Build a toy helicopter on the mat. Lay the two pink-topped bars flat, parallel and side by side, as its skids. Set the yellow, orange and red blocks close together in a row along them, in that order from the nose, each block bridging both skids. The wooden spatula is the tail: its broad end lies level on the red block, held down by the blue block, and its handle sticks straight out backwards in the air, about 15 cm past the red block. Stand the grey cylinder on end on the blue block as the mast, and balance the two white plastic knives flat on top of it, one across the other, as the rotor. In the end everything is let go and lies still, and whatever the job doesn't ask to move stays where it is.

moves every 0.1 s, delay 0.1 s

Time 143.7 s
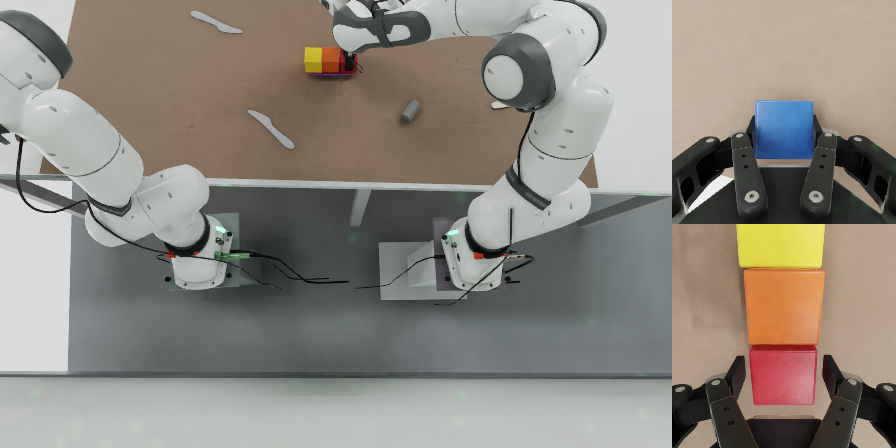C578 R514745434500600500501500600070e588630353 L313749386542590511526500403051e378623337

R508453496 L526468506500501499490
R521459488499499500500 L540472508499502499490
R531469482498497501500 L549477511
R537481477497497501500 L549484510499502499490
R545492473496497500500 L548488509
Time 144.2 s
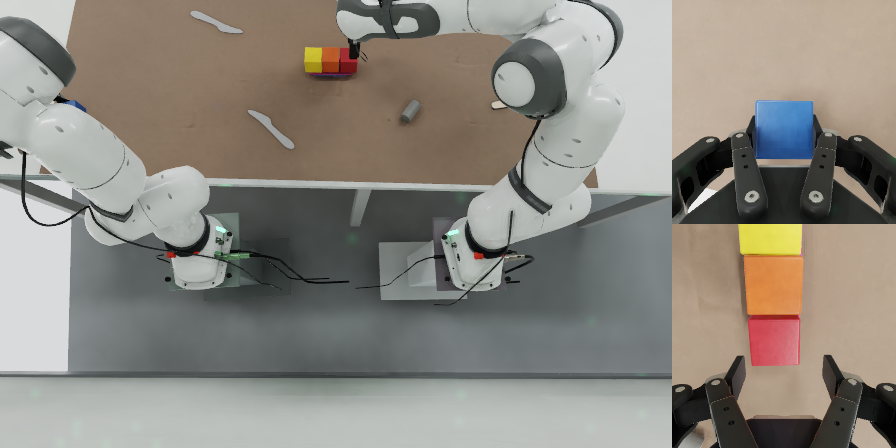C578 R519734436500600503501497600070e590626347 L323741389543590511524500403051e383619329

R547496471497496500500 L546490509499502501490
R544498471498496501500 L543491508
R544499472499496502495 L543490509500502501490
R545499472499497502495 L544489510
R544499473499497501500 L542489509500501501490
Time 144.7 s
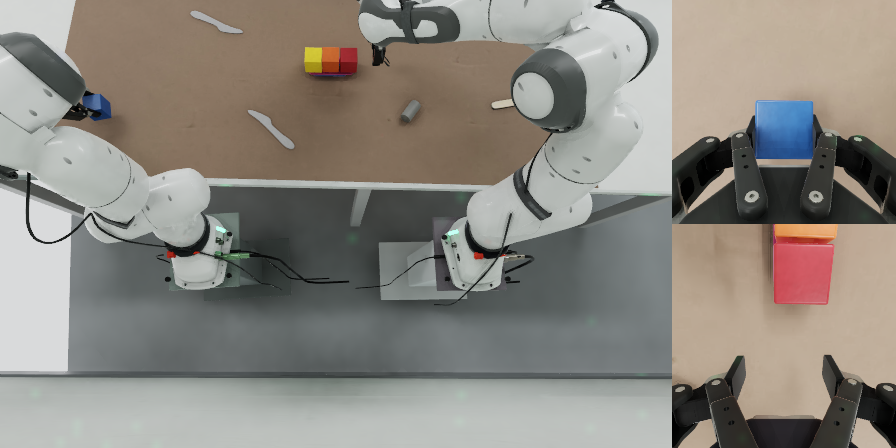C578 R534734430501600500498500600068e595620338 L341739392543590509521500402051e390615320

R545499474500497501500 L543489509499501501490
R546499474500497502500 L543489509499502501490
R544499475500497502500 L541490509
R546499475500497502495 L541490510
R546499476501497502495 L542489510500501501490
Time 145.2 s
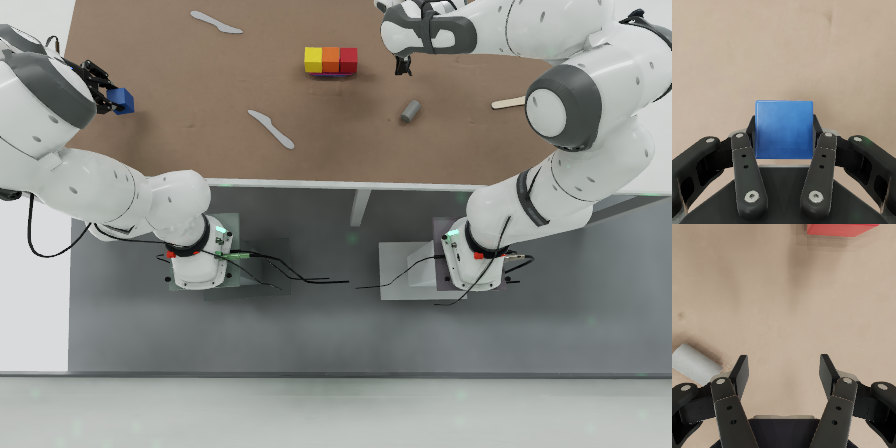C578 R550736423501600499495501600065e598616329 L358737395544590508518500402051e395614312

R543499477501497502500 L541489510
R544499476501497502500 L542489511501501501490
R544499476501497502500 L544488512501501500490
R542498477501497502500 L543488512
R543498477501497502495 L545488514501500499490
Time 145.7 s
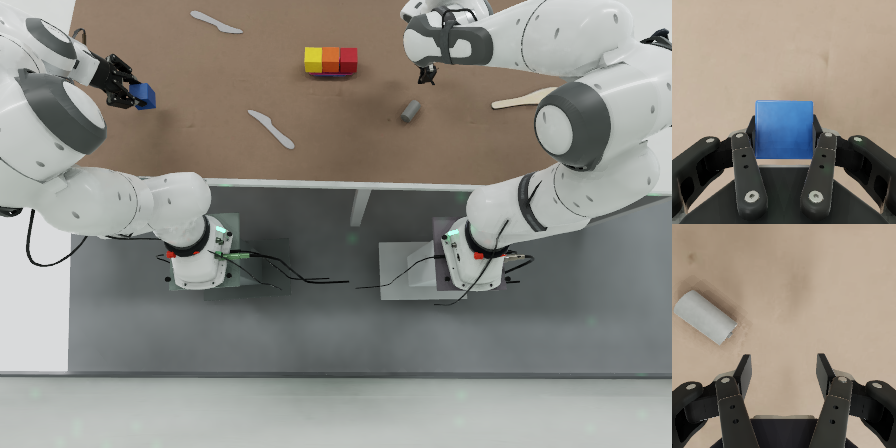C578 R567738417502600499491501600060e600614320 L374735398542590505515499401051e399613306

R544498477501497502495 L546488516
R542498478501498502495 L546488516502500498490
R542499478501498502500 L547488516
R542499477501497502500 L548487517502500498490
R540499478501497502500 L547487516
